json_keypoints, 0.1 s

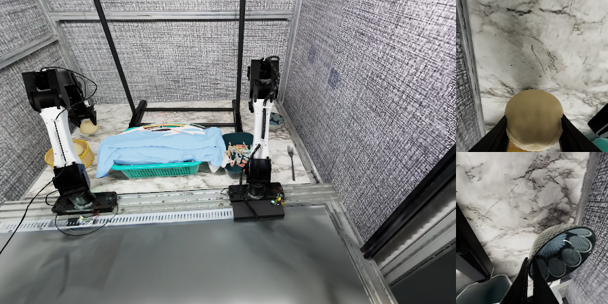R 411 -399 78, -4 -22 -98, -11 -97 22, 6. L 434 452 58, 1 0 -100, 25 -97 0, 58. Camera -496 -160 669, 75 -6 -66, -8 -100 0
{"right": {"points": [415.1, -372.9, 195.5, 412.3, -386.5, 75.6, 409.4, -411.4, 81.3]}, "left": {"points": [432.8, 451.7, 177.5, 443.5, 414.4, 57.5, 424.4, 489.7, 57.5]}}

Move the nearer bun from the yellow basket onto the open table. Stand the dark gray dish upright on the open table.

{"right": {"points": [422.5, -370.4, 179.9, 419.8, -386.8, 60.6, 418.0, -406.3, 65.0]}, "left": {"points": [433.9, 451.7, 151.2, 439.3, 420.2, 31.1, 422.6, 482.2, 31.3]}}
